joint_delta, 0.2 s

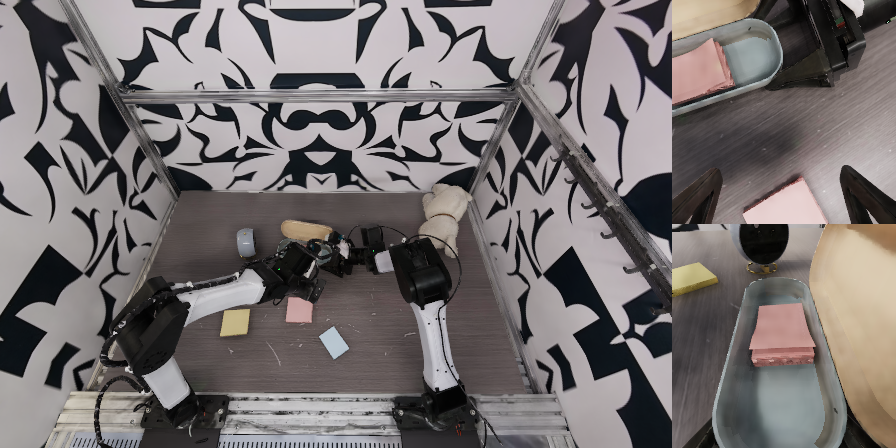R joints 16 135 74 20 -53 -34, 449 -27 12, 21 90 -39, 97 -23 0, 74. L joints -45 101 63 -19 -8 -11, 328 23 72, 48 -26 -83, -50 -87 -1, 89. Camera -118 -66 901, 62 1 -78, 1 -100 0

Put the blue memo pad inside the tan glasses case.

R500500500500500500460 L459439444501518520501
